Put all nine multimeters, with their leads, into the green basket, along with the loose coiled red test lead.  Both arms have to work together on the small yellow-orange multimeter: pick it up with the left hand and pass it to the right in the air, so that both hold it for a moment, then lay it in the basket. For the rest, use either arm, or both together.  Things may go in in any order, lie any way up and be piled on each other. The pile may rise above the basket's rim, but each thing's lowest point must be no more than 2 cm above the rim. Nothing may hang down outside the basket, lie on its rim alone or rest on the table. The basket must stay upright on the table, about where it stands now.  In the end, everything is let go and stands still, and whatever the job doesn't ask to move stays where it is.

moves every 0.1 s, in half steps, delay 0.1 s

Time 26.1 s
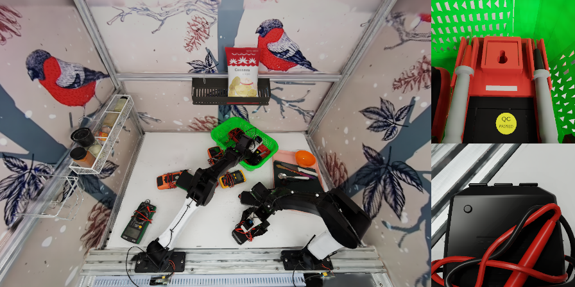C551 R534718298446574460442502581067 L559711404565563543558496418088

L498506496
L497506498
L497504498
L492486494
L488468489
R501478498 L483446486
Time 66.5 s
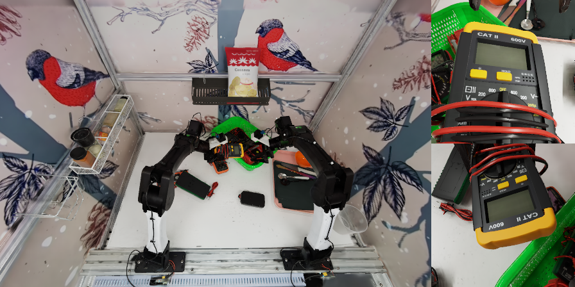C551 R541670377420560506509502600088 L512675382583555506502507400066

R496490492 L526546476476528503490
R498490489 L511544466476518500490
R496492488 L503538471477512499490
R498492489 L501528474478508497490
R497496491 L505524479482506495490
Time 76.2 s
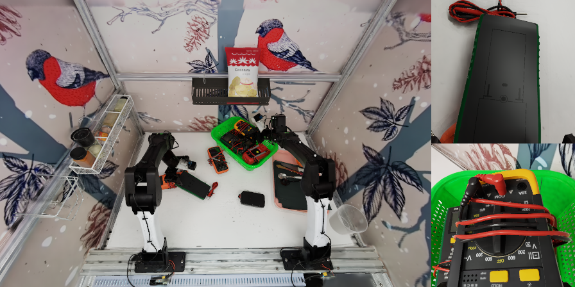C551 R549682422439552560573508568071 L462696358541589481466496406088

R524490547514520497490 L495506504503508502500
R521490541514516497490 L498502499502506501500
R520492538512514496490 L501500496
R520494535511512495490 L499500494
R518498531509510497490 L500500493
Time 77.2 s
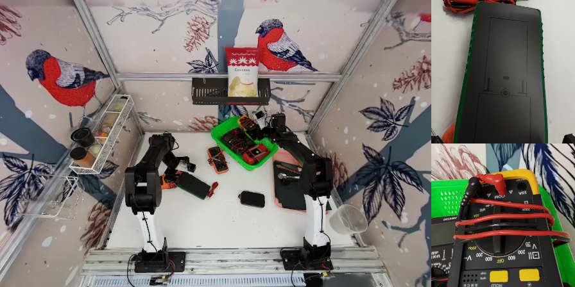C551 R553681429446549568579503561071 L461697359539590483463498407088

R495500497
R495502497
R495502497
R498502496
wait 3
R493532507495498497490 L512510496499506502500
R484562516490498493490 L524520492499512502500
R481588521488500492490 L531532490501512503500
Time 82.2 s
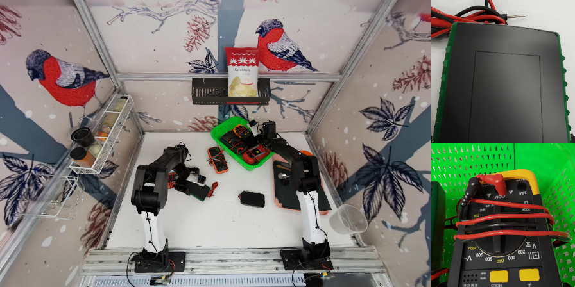C551 R549703433447555565579504561071 L472713353536591479457496410088

L505502503
L503502502
hold
hold
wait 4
R500498500500500500514 L500500500501500498460
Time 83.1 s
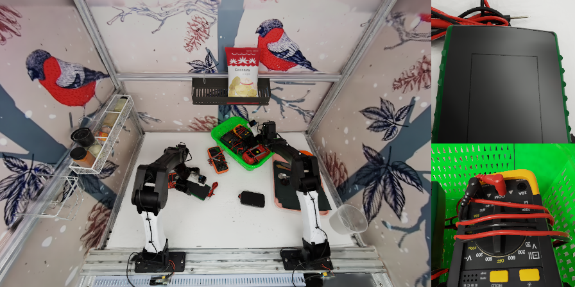C551 R549703433447555565579504561071 L473713353536591479457496410088

R500498500500500500510 L500500500501500498460
R500498500500500500509 L499500502501500498460
R501506496 L499500502501500498460
R500512493 L499500502501500498460
R500512493
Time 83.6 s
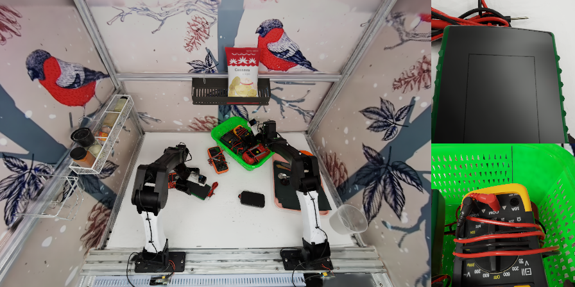C551 R549701434447554566579503561081 L473713353536591479458496409084

R500512493
R502512494
R508498484
R515484474
R523464462 L501476498
R526442457 L501454498
R540416448 L503428499
R551402435 L503402499
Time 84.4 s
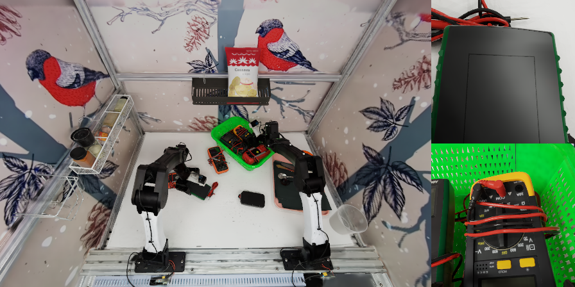C551 R553695426447556565579504561081 L473711354537591480457497410084

R550408418503502499500 L501412496
R543420408503504499500 L499430487
R525446381500508500500 L496448481
R514464365500514500500 L497456483
R507474350503520499500 L496458488
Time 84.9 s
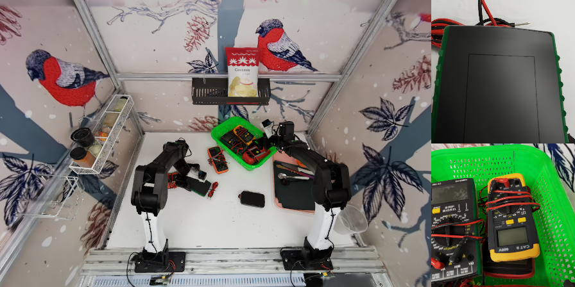C551 R561684406450557566581504558081 L473705354537590479457496410084

R499470352507524500500 L497462491
R492470355509528501500 L507444497500496500490
R494474359509532501500 L517430504497492501490
R499486374507532500500 L541422518495482497490
R501494387504532501500 L563422525491474492490
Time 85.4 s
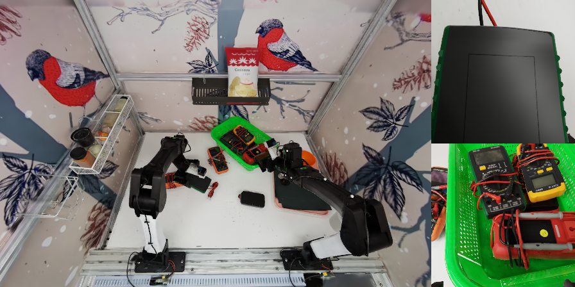C551 R558680372458556572587502549081 L474693357538591483459501409085

R506506420503530502500 L599434536486460485490
R509516443500528500500 L623450550480448479490
R510534475497524501500 L644476566478436475490
R508542498498518499500 L653492577477430473490
R507534507500514500500 L658500592484426470490
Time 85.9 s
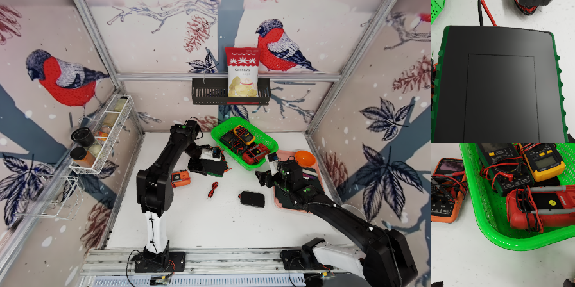C551 R558683359467556576592501539081 L499678365552585493487499401085

R505520511502510501500 L664498608491424467490
R502506508503506502500 L667502620499422466490
R500502507503506502500 L671506630505420465490
R499506504 L671514637509420465490
R501508503 L669516646515418467490
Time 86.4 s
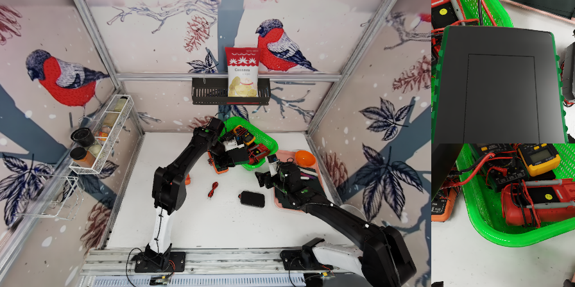C551 R558684360468555578593501537081 L525678375562578509523493403085

R501508503 L653518645521420469490
R501506503 L636516638525424471490
L604512621525436474490
L580504607526446476490
L547494587524460482490
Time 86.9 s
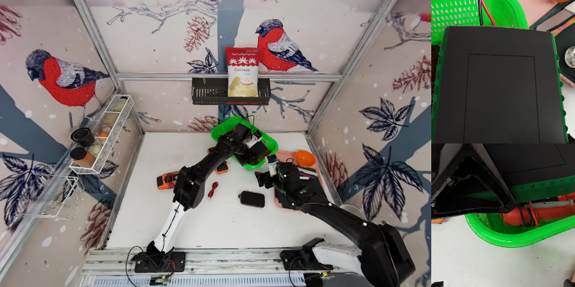C551 R558685361470555578594501535081 L549686388561572533553493415085

L530486571523472484490
L518482563523480487490
L516482554521484487490
L516484552521486487490
L517486550521488487490
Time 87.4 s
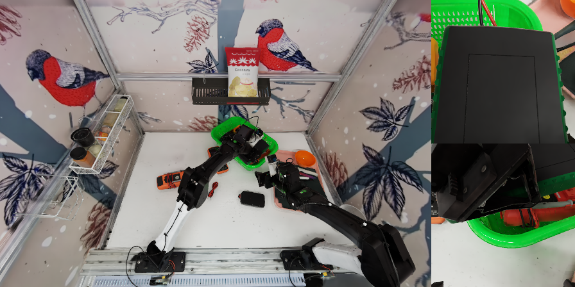C551 R558684361470555578594501535081 L550686391559571539560494420085

L519484547519490489490
L519486537518494491490
L515484527516496491490
L513476521513498492490
L510476514510500492490
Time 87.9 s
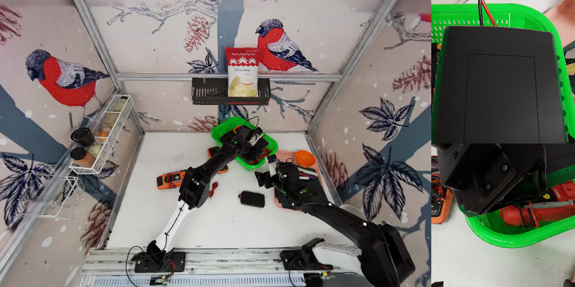C551 R558685361470555578594501535081 L551687396559567546563497423085

L507484507506500494490
L505488503
L503494499
hold
hold
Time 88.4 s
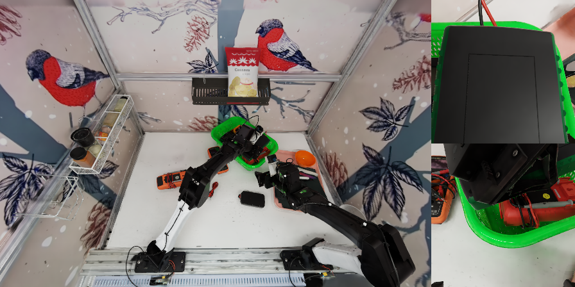C551 R558685361470555578594501535081 L553685398560564548564498423085

L498502496
L498500496
hold
L499498497
L499496497
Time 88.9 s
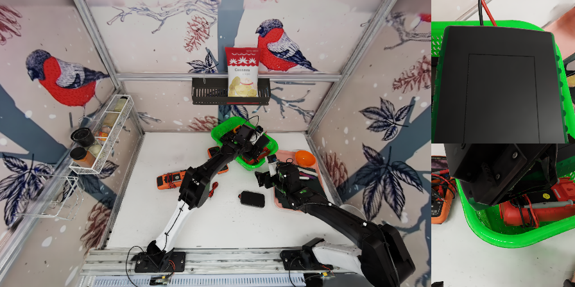C551 R558685361470555578594501535081 L553686398560564548564498423085

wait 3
L500522507499502502490
L502548518498502503490
L507566519497502505490
L515582517493504507490
L517580511493504507490
L515566506496504507490
L509552497496504507490
L508544498498502506490
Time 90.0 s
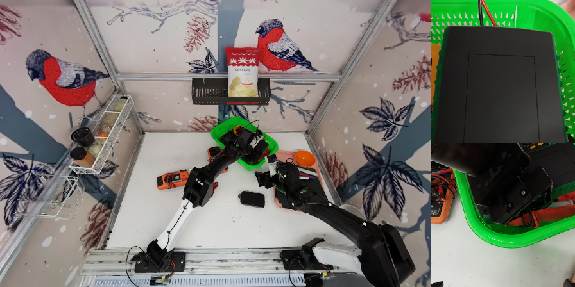C551 R558685361470555578594501535081 L554697399558568545564497423085

L507536500
L507534500
L507532500
L507530500
L507528500
